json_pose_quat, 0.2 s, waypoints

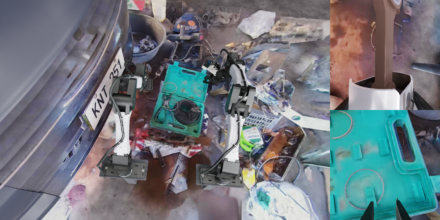R 552 -166 369, 23 66 -71, 93 -36 -4, 25. L 534 205 290, 52 -5 -85, 4 -100 9, 69. Camera -186 33 1276, 49 3 -87, 8 -100 1
{"right": {"position": [0.552, -0.166, 0.369], "rotation": [0.229, -0.769, -0.515, -0.300], "gripper": 0.025}, "left": {"position": [0.534, 0.205, 0.290], "rotation": [0.036, 0.962, 0.031, 0.269], "gripper": 0.069}}

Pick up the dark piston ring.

{"right": {"position": [0.553, -0.158, 0.373], "rotation": [0.239, -0.758, -0.523, -0.309], "gripper": 0.024}, "left": {"position": [0.541, 0.209, 0.216], "rotation": [0.001, 0.967, 0.001, 0.256], "gripper": 0.029}}
